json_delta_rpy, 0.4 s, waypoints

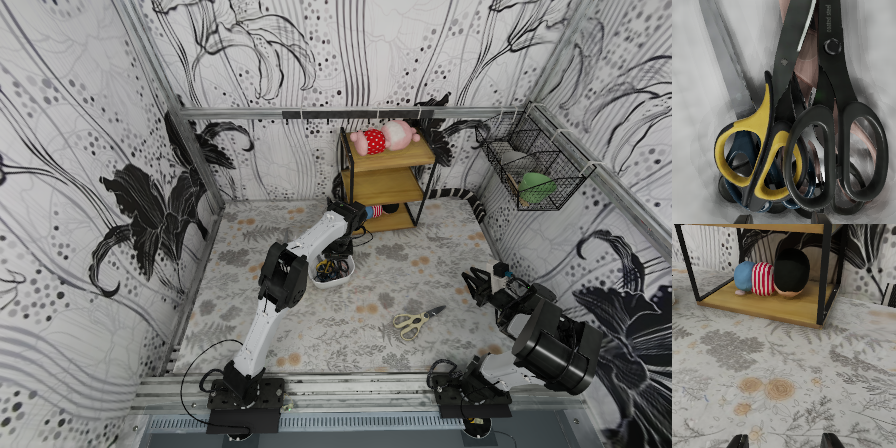R 293 -362 133, 87 47 -16, 48 -88 -2, 36. L 387 69 96, 11 18 -98, 5 -98 -17, 25. Camera -128 62 893, 64 -1 -77, -1 -100 -1

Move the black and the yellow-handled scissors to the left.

{"right": {"position": {"x": -0.1, "y": 0.1, "z": -0.2}}, "left": {"position": {"x": 2.6, "y": 5.7, "z": -47.2}, "rotation": {"roll": -3.0, "pitch": 2.6, "yaw": -0.4}, "grip": 0.29}}
